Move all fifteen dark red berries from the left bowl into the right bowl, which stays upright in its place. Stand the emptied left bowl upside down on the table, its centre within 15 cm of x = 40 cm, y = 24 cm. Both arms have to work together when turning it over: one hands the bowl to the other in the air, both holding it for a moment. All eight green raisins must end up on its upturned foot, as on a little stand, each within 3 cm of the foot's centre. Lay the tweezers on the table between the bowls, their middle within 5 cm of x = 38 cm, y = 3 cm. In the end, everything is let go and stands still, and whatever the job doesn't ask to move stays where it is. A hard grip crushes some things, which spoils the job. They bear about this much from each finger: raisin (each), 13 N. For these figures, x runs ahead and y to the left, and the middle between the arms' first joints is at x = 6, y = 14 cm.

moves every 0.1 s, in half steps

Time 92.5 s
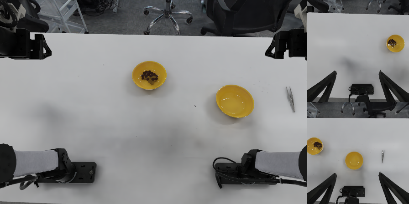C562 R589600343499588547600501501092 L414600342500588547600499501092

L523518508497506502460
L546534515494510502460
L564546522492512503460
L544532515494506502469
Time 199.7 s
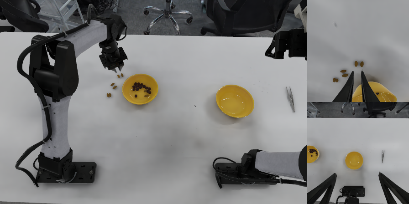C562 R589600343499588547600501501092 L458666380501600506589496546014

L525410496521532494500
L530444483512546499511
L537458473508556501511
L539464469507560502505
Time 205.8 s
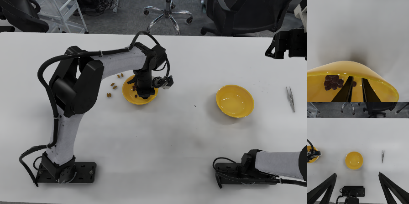C562 R589600343499588547600501501091 L489676350499600498522498402016

L499500506
hold
hold
hold
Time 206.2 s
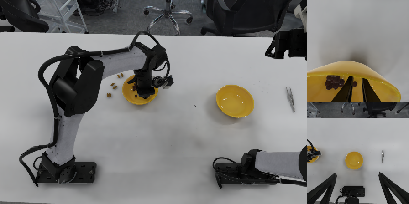C562 R589600343499588547600501501091 L489676350498600499523499403016

hold
L500498500499500498493
L500498500499500498493
hold
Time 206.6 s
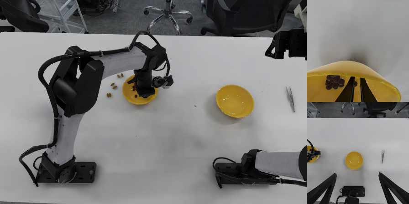C562 R589600343499588547600501501091 L489676350498600499523499403009

L500500500
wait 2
L503464508508500494500
L510430513516500488500
L513396518524500482500
L516370521529500476500
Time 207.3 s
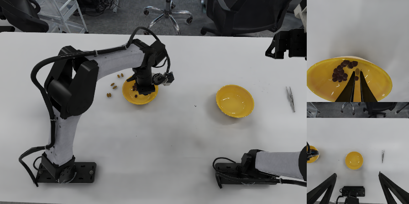C562 R589600343499588547600501501091 L490669352503600504523504403009

L511398514523500480500
L506442508513500490500
L500476503505500496500
L500484503
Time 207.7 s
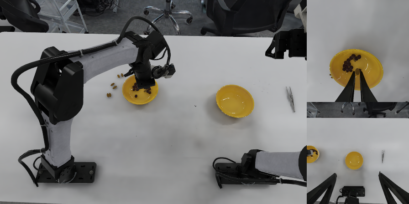C562 R589600343499588547600501501091 L491661353508599511523509403009

L500484503
L500484503
L500484503
L500486503
L501486502
L500486500
L500490500
L500496500
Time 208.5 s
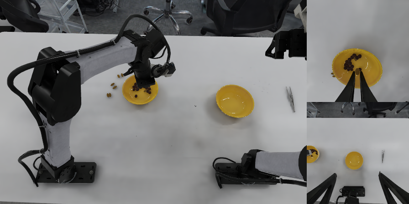C562 R589600343499588547600501501091 L491659354509599512523510403009

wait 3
L471502511498490501500
L444502525498478501500
L424502532497472502500
L412504533494466502500
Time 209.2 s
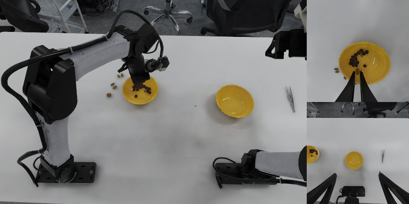C562 R589600343499588547600501501091 L485657359509599514532511406009

L412512526492466503500
L416516520491466504500
L414514519491466504500
L414514522491466504500
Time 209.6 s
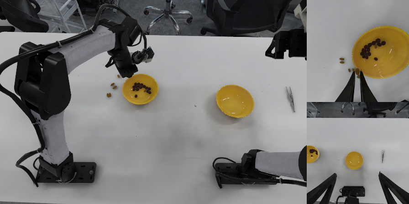C562 R589600343499588547600501501091 L471657365506599513548509413009

L415512523492466503500
L418514526492466503500
L418516531492466503500
L433518530494470502500
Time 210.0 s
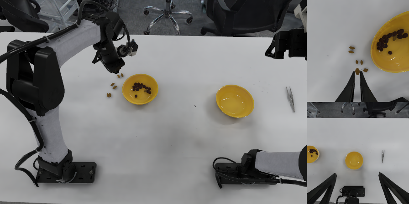C562 R589600343499588547600501501091 L459657369503599511561507421009

L441538529492472503500
L448562521485476504500
L458584511481480504500
L469586508482484506500
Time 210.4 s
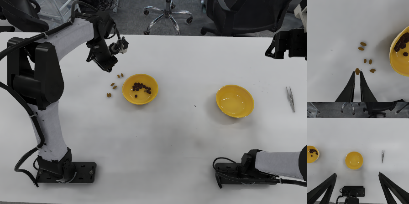C562 R589600343499588547600501501091 L450660373501600509570506429009

L481576504485490504500
L490568503488492504500
L491562502490494503500
L493558500490494503500
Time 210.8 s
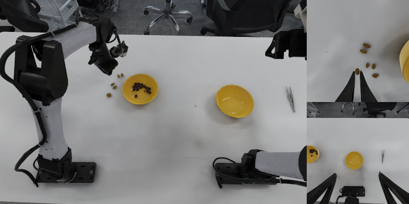C562 R589600343499588547600501501091 L449668374499600504572504430009

L493556498490494503500
L492554496490496503500
L492552496491496502500
L492552496490496503500
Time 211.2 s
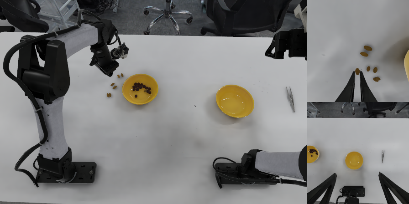C562 R589600343499588547600501501091 L449670374499600504572503430009

L491554492490496503500
L491552492490496503500
L491544492490496503500
L490542490490496503500
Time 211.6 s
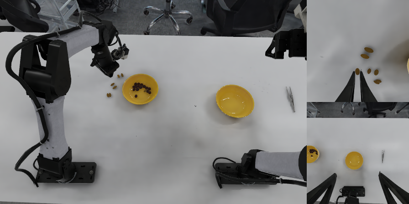C562 R589600343499588547600501501091 L449672374499600503572503430009

L490540490490496503500
L491538492491496502500
L491538492491496502500
L493532490491496502500
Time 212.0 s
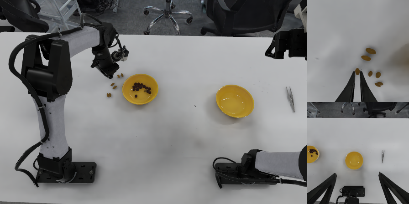C562 R589600343499588547600501501091 L448675374498600500572502431009

L497520492496498501500
L498510494
L499506496
L498504494
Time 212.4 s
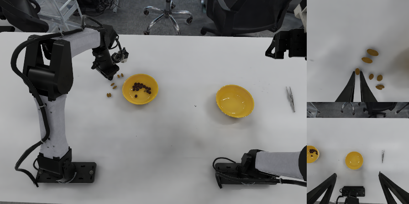C562 R589600343499588547600501501091 L448677373498600499573501432009

hold
hold
hold
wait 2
L500498500500500500506
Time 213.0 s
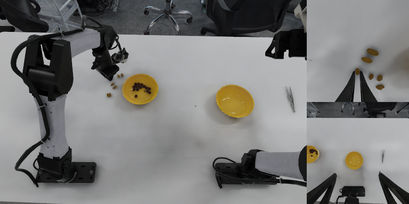C562 R589600343499588547600501501091 L448677373498600499573501432009

L500498500500500500506
hold
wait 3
L503464508509500498500
L504428515519500496500
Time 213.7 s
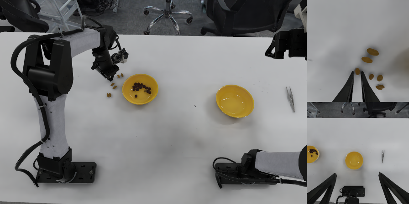C562 R589600343499588547600501501091 L448677373498600499573501432014

L507396520528500494500
L509372526534500492500
L525390514527504492500
L539420499516508495500
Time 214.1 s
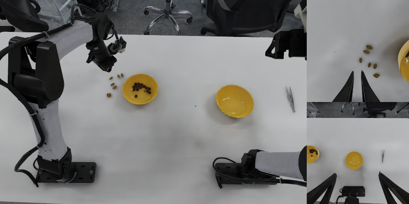C562 R589600343499588547600501501091 L449663376501599512573508432014

L558450481506514498511
L581462472504522499511
L582462476506520498506
L581464475508520497500
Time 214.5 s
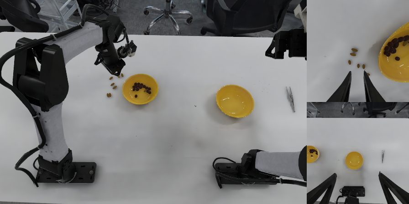C562 R589600343499588547600501501091 L458662371501600510567506426025

L579464471506520498500
L581466467506520498500
L585468467503522498500
L585470467505522496500
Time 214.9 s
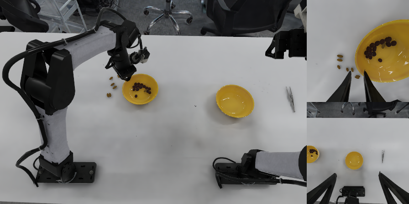C562 R589600343499588547600501501091 L471662364501600507557505418025

L584470472505520496500
L582486474503520498500
L575498477502518499500
L562512479497514500500
